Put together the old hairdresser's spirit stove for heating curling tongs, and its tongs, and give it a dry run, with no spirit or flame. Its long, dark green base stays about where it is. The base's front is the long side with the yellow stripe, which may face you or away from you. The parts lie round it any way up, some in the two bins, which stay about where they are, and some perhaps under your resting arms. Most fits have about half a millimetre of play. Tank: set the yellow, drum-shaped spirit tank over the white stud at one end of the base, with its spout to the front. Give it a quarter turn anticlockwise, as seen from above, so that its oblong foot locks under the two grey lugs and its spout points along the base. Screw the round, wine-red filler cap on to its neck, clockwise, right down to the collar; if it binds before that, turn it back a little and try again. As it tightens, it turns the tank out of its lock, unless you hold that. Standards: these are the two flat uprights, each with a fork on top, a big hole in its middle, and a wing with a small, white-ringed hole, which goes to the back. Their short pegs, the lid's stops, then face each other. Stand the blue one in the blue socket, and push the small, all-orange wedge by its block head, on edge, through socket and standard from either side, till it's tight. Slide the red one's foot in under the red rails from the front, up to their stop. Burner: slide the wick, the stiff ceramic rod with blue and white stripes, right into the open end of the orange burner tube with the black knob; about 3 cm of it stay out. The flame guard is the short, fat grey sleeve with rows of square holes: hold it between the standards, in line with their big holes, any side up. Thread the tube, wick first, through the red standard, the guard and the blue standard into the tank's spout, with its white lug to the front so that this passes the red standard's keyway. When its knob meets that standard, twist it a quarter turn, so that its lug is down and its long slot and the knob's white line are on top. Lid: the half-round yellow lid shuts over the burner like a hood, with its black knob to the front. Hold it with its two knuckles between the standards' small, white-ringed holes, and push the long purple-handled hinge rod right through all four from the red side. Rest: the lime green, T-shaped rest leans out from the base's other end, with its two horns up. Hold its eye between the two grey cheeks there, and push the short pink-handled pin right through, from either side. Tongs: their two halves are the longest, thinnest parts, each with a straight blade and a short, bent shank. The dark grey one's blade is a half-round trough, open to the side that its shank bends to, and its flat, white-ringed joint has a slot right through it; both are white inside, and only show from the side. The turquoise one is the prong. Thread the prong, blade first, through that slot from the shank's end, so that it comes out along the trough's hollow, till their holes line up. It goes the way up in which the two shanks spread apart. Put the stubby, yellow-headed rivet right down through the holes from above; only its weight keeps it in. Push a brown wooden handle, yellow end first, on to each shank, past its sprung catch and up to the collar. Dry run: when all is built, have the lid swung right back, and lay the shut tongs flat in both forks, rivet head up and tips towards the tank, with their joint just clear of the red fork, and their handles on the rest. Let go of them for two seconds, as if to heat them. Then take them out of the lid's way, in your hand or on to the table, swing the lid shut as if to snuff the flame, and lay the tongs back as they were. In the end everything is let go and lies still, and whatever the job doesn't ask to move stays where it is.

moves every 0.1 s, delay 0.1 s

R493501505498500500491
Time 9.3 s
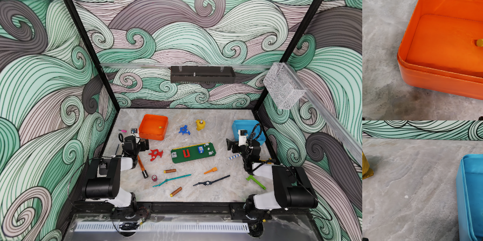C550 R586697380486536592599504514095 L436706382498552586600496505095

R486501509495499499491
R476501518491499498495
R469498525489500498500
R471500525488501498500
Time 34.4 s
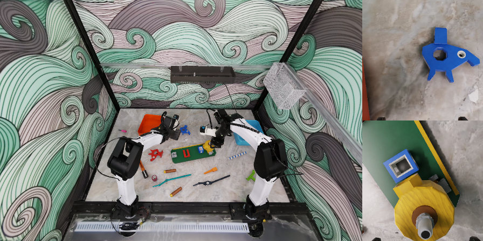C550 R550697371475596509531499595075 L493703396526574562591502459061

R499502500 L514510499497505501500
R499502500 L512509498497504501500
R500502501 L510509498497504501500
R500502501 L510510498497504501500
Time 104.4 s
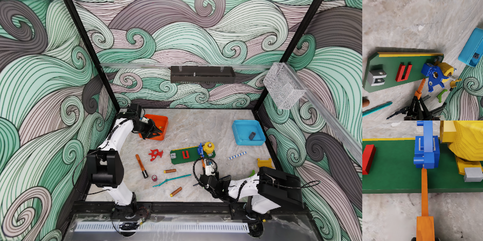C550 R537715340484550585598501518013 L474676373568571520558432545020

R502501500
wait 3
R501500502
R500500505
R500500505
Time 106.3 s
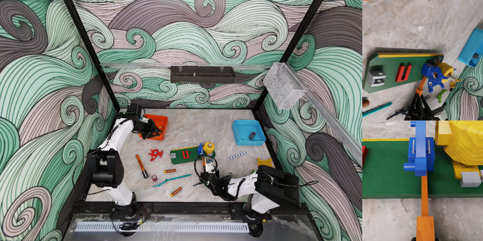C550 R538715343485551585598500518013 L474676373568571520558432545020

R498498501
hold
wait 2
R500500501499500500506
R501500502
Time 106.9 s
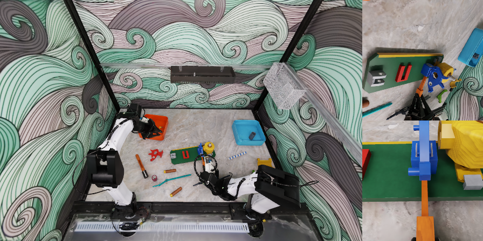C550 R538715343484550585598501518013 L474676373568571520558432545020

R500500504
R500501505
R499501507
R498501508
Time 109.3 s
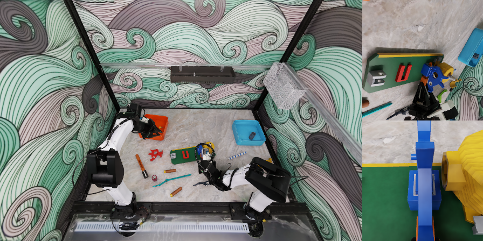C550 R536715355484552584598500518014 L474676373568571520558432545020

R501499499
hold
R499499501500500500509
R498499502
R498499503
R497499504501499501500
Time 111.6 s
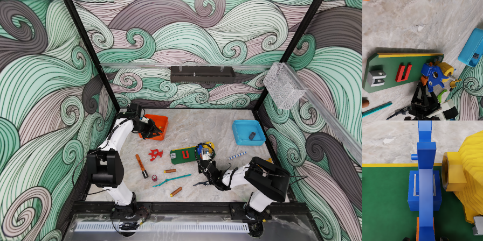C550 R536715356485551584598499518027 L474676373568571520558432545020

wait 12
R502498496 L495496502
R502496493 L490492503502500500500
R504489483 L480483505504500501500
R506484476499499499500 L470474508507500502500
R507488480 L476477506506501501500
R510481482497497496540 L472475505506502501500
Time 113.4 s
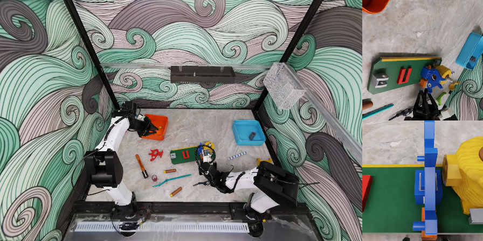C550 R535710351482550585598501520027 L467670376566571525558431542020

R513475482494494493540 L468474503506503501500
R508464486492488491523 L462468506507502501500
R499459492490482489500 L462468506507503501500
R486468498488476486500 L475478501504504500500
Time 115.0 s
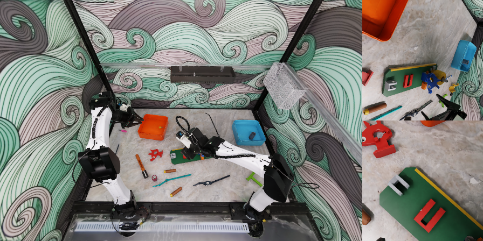C550 R507687356458581541559490580068 L450655379565569532561428532020

R459516499491479495500
R459521499491480495500
R461524497490480495500
R459524496490481495500
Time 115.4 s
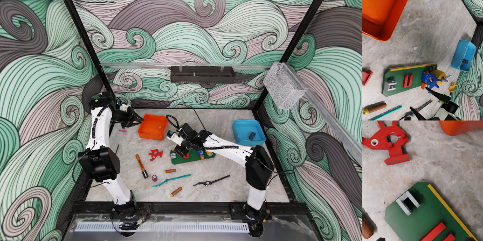C550 R496692360457585531546492588068 L450655379565569532561428532020

R471519493492485497500
R476519491492487497500
R480518490492488497500
R476517494493489498500
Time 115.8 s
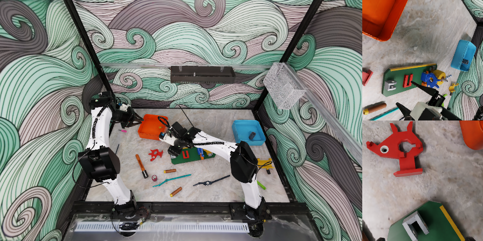C550 R487698362458588522536494593068 L450655379565569532561428532020

R478519493493490498500
R483519490493490498500
R487514490493491499500
R489512490494492500500
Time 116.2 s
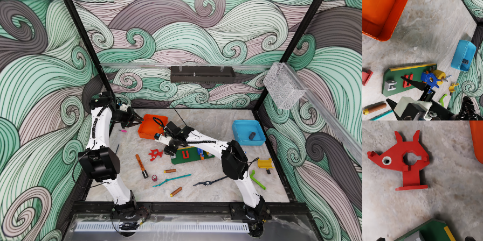C550 R481702363459589518531495595068 L450655379565569532561428532020

R489511491494493500500
R489512491494494500500
R488512491494494500500
R489513490494494499500
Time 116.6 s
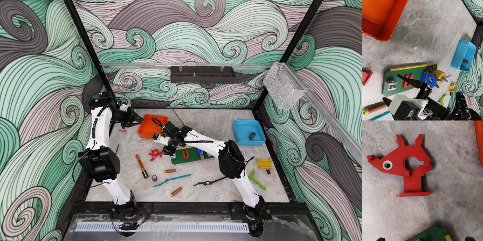C550 R479703364459590517529495596068 L450655379565569532561428532020

R490511490494494500500
R492509490494494500500
R495508489494495500500
R495507490494495500500
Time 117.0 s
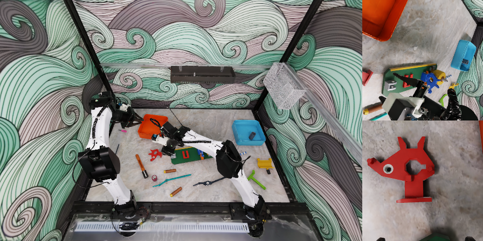C550 R478705364459590516528496596068 L450655379565569532561428532020

R496507490494495500500
R496507490495495500500
R497507491495496500500
R498505493497497500500
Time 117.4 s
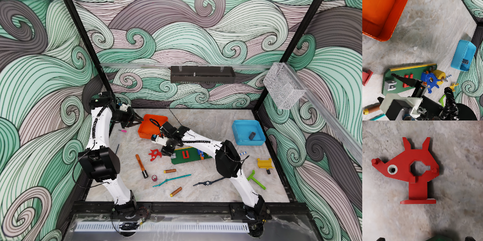C550 R477705363459590513525498597068 L450655379565569532561428532020

R498502495
R499500498
hold
hold
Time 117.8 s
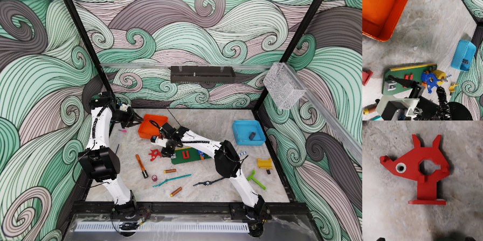C550 R476707361459591509523501597068 L450655379565569532561428532020

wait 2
R500499505502502500500
R500499507503504500500
R497504509503504500500
R495510510503504500500
R491520510502504500500
R489526510502504500500
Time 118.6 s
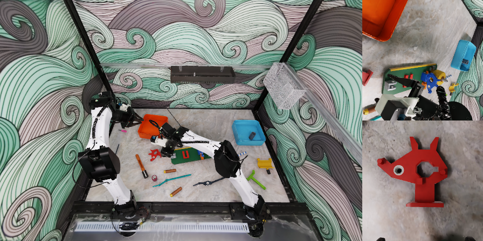C550 R476708362458590510524500597068 L450655379565569532561428532020

R489522509502504500500
R489516509502503501500
R489509510503503502500
R490505510503503502500
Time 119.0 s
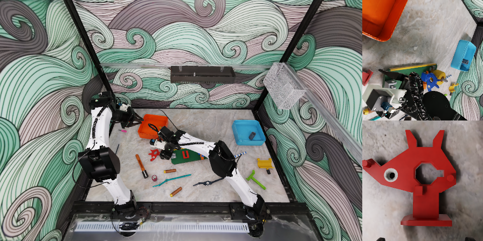C550 R474716362460591510524500597068 L450655379565569532561428532020

R491506509503503501500
R492507507503503501500
R493507507503503501500
R495506506502503501500
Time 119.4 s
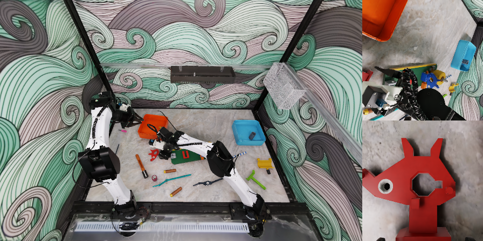C550 R472718363459590511524500597068 L450655379565569532561428532020

R496506507502503500500
R498506503500502500500
R498505500499500500500
R499502500
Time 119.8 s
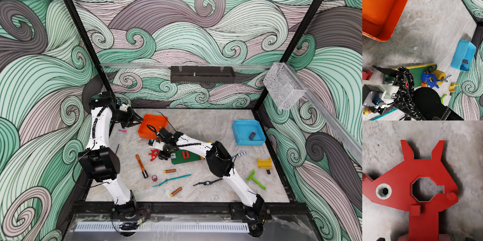C550 R471719363459590511524500597068 L450655379565569532561428532020

hold
hold
hold
hold
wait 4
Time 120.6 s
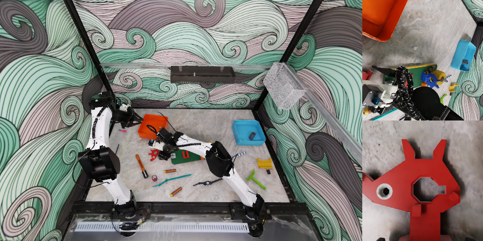C550 R471720363459590510524500597068 L450655379565569532561428532020

hold
R499498501
R499499501
hold
hold
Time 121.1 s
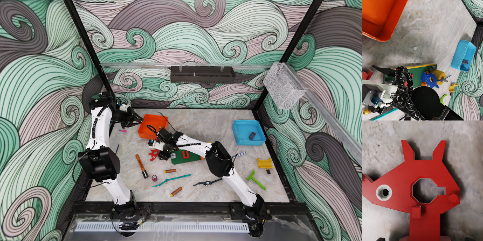C550 R471720363458590510524500597068 L450655379565569532561428532020

hold
R500500500500500500460
R499500500500500500460
R500500500500500500460
R500500500500500500460
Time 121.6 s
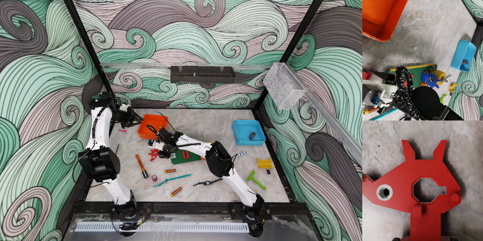C550 R470720363458590510524500597043 L450655379565569532561428532020

R500500500500500500460
R500500500500500500460
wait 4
R500496500
R500493499
R503484500499499501490 L505502495499501499508
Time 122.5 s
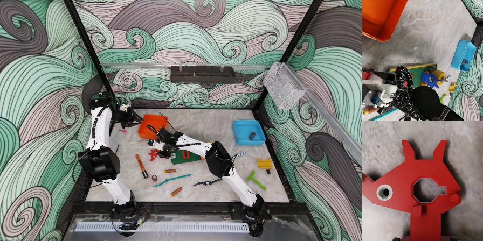C550 R470720363458590510524500597043 L450655379565569532561428532020

R506476500497498503490 L510503489498503497508
R510469499495495506490 L519507478496505494505
R512463498494493510490 L528507468495508492500
R513460501495493511490 L529501468497508492500
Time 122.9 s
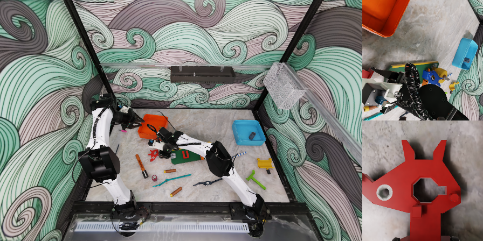C550 R471719362457590505522505597043 L451659377566569528560428535028

R515455499496492513490 L534495466499510490500
R513454496496490515490 L536496463499510489500
R513456492495489515490 L537499461497511488500
R513454493496488518490 L538500460497511488500
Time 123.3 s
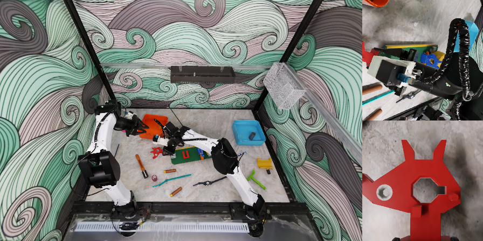C550 R476712363449586496517514598043 L458662368572566520557426536028

R515452493496488520490 L538499461497511487500
R514456492497489518490 L533498466497509488500
R515450491498488521490 L527496472499508490500
R517446489498487524490 L523495477500506491500
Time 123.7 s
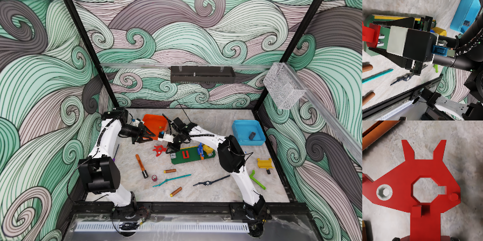C550 R481705363438577487508523597043 L467664358579561510554424535028

R521444487498487526490 L517495482500505492500
R520444488499488526490 L513493487500504494500
R516449489501489523490 L509492491501503495500
R512455487501490520490 L508493492501503495500
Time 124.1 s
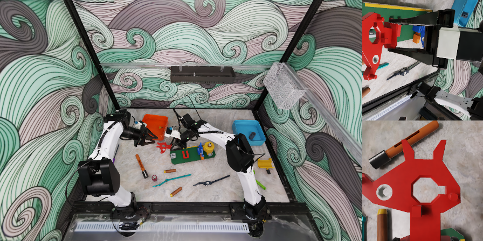C550 R487695362426564479496527596043 L470665355581558508553422534028

R511461486501491518490 L508493492501503495500
R512465487501492515490 L508493492501503496500
R512467489502493514490 L507495492500502497500
R510468490502494512490 L505496493
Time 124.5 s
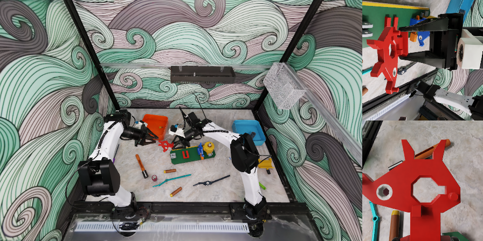C550 R490689361420553474487527595043 L472664354582556507551421532028

R509472490502495511490 L502498495
R509473490501496510490 L501500498
R510474490501496509490
R511473491502496509490
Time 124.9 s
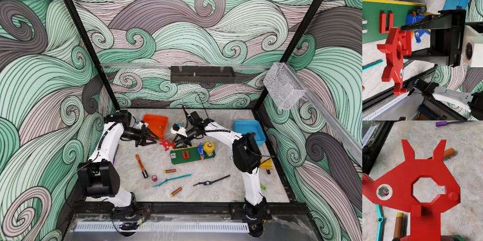C550 R491686360417548472483527595043 L473663353583555507550420532028

R509474491502496509490
R508477490501497507490
R507480490501497506490
R506482491501498505490
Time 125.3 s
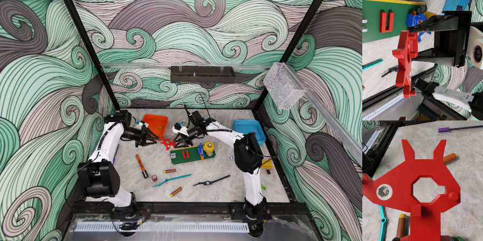C550 R492684360416545471481526595043 L473663353583555506550420532028

R506482492502498505490
R506482492502498505490
R504483495502498504490
R502489497501499503490
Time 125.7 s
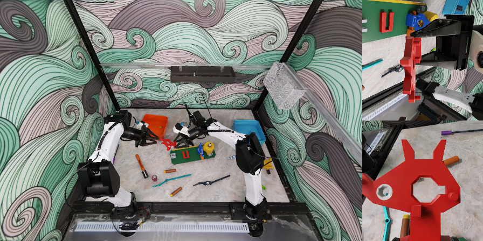C550 R493681358415543470479524595043 L473663353583555506550420532028

R501497498
R501502499
R501503500
R501503500
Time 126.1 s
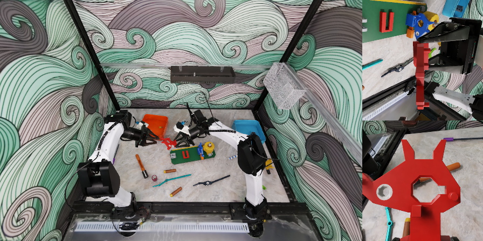C550 R494679358414541470478523595043 L473663353583555506550420532028

R500502500
R500502500
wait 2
L498503500499499502500
L496505500498499503500
L501508500499499503500
L506510500499499503500
L513513501
L516511504503499503500
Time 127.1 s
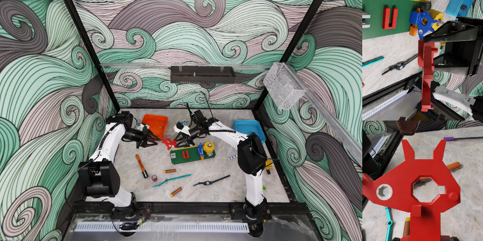C550 R494679358414541470478523595043 L474666352583556504551422536028

L516509507505498502500
L515508509506497502500
L514508511506497502500
L512506512506497502500
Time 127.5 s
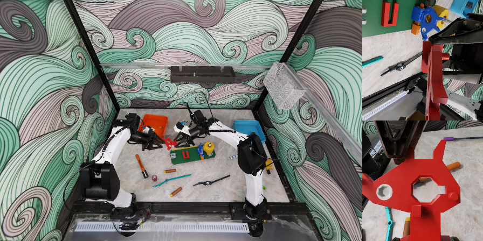C550 R494679358414541470478523595043 L481670350583556502552423537028

L509503512506497501500
L507502511506497501500
L506501510506498501500
L506500509506498501500
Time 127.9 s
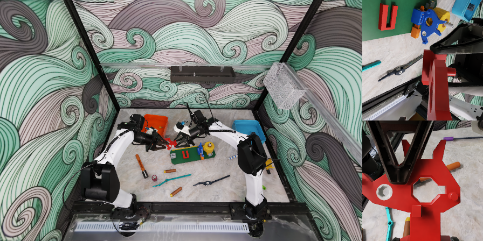C550 R494679358414541470478523595043 L484673351583556503551423538028

L504499509506498501500
L503499508506498501500
L502495507507500500500
L503492505508501498500
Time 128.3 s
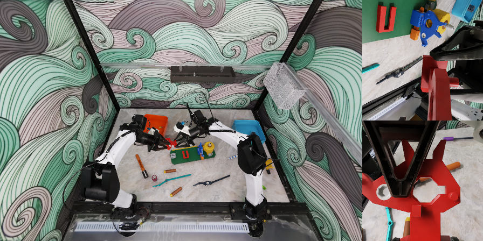C550 R494679358414541470478523595043 L486674352583556503551423538028

L502491505507501499500
L501492504507501499500
L501492504507501499500
L501492504507501499500
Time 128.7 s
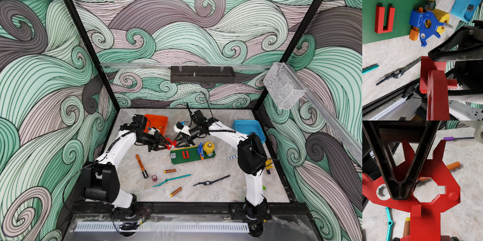C550 R494679358414541470478523595043 L487674352583556503551422537028

L501492504507501499500
L501492504507501499500
L500492504506501499500
L500494503504500499500
L500496503
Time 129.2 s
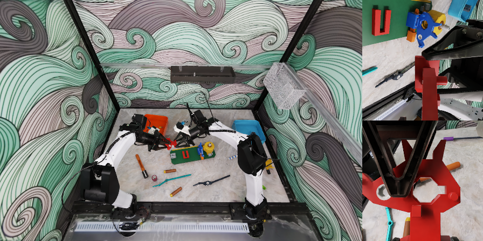C550 R494679358414541470478523595043 L487673353583555505551421534028

L500497502
L500498501
hold
hold
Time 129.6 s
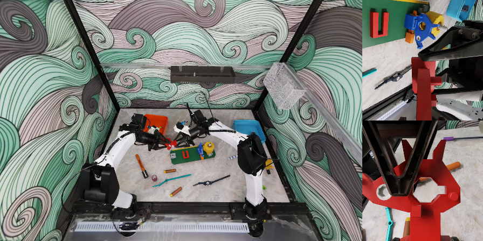C550 R494679358414542470478523595043 L487673353583555506551420533028

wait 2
L500499500500500500472
L500499500500500500472
L500499500500500500490
L500500500500500500493
